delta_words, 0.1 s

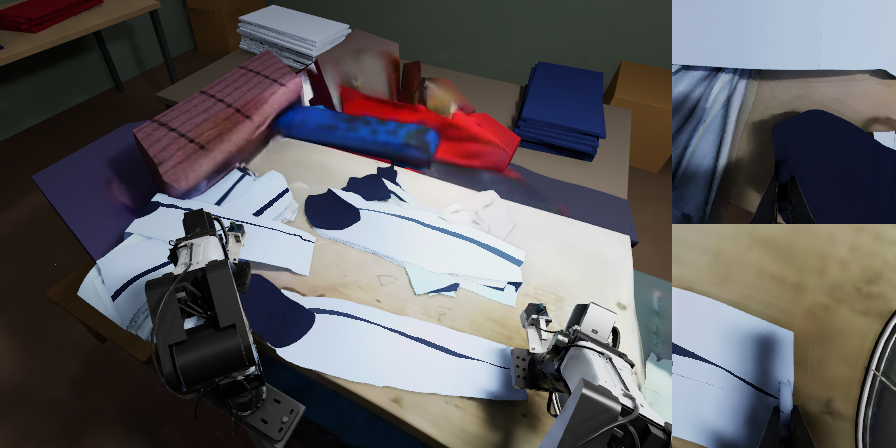R 357 726 310, 1 93 36, 99 3 -12, 9. L -223 718 509, 7 92 39, 99 -1 -16, 9. Camera 775, 0 72 70, 100 0 0

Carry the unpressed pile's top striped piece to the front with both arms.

R right 8 up 8 away 9 tipaway 2 tipright 2 close 9 L left 2 up 7 away 5 tipaway 2 close 9
